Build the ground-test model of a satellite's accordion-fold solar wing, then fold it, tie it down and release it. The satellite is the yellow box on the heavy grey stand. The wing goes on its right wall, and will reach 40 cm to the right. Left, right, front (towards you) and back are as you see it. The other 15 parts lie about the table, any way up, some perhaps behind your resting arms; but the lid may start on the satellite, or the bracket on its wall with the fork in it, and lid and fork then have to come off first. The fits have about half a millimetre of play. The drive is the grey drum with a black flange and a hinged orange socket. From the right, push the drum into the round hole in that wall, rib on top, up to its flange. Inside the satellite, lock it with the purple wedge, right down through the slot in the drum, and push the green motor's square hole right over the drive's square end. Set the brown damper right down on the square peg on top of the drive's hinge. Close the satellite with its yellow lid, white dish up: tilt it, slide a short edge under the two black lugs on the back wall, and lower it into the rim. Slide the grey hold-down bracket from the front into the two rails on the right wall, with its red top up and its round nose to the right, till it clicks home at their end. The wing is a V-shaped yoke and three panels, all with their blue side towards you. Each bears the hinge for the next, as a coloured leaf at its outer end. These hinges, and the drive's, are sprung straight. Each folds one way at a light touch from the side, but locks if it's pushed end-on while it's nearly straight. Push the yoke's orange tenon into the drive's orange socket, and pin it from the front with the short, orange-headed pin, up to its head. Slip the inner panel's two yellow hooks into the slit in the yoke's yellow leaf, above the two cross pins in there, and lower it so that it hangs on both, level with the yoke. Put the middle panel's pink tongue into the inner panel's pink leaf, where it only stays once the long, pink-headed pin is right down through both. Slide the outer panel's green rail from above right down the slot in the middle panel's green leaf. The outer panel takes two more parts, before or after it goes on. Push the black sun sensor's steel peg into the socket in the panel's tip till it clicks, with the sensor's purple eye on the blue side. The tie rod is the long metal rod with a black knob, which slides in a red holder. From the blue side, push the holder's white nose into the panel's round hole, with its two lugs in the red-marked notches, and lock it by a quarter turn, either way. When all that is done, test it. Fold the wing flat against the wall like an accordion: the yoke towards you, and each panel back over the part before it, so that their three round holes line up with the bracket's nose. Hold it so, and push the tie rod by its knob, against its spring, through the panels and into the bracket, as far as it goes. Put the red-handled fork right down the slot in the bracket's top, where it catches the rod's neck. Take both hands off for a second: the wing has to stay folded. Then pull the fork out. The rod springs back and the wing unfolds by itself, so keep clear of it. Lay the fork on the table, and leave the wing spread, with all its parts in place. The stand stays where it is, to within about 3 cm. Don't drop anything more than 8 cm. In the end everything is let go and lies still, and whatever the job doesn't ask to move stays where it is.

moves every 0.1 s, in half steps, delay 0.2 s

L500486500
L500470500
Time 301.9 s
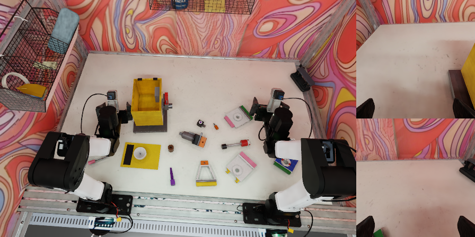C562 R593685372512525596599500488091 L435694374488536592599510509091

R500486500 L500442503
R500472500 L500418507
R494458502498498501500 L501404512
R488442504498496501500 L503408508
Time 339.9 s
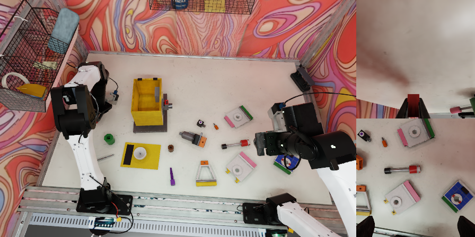C562 R574661316495590544599501510091 L411708359474590465584503445012

L506498491
L504498492
L504498492
L504498492
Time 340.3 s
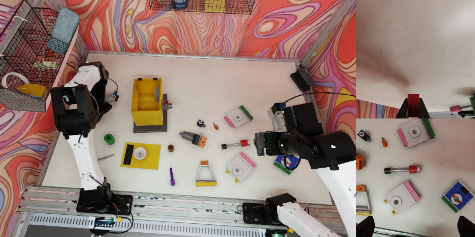C562 R574661316495590544599501510091 L411708359474590465583502445012

L504498492
L504498492
L504498492
L504500495
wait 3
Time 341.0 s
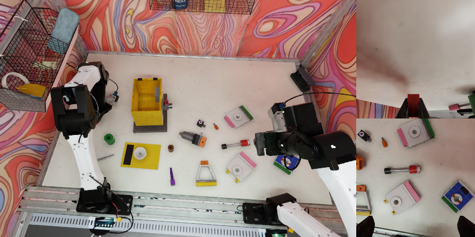C562 R574661316495590544599501510091 L411708358475590463583501445012

L504506499
L509510498499500498500
L506510498
L507512500
L506514501
L505516504
L505518506
L504516509
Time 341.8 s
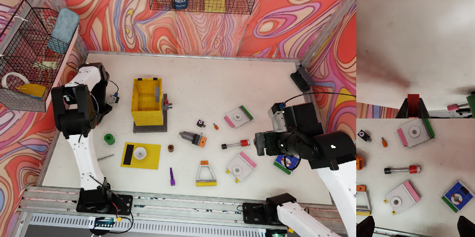C562 R574661316495590544599501510091 L412709357476589462584499445012

L504516509
L504514509
L503514510
L503510510
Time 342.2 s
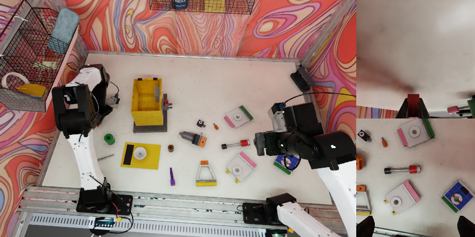C562 R574661316495590544599501510091 L412710356476589461584499445012

L504508509
L504506509
L504506509
L504506509
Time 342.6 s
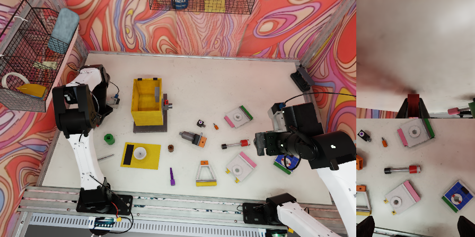C562 R574661316495590544599501510091 L412711357476589461584499445012

L504506509
L504506509
L504506509
L503506508
L502504506
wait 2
L500502500502498499514
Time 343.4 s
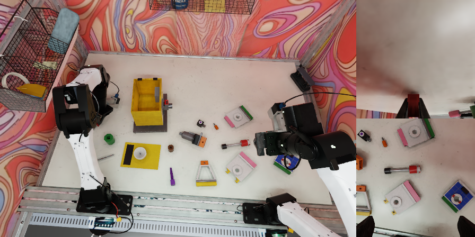C562 R574661316495590544599501510091 L412712357476589462584500445012

L500502500502500499514
L503500500500500500509
L503498500
hold
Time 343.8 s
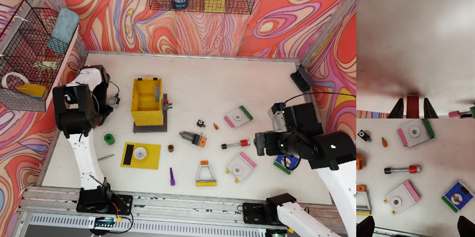C562 R574661316495590544599501510091 L412712357476590463584499445024

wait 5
R503502500499500498469 L503484508
R504502502499500498469 L508470514
R486506515497490500483 L513446518504500502500
R465508531494480502500 L519432516507498502500
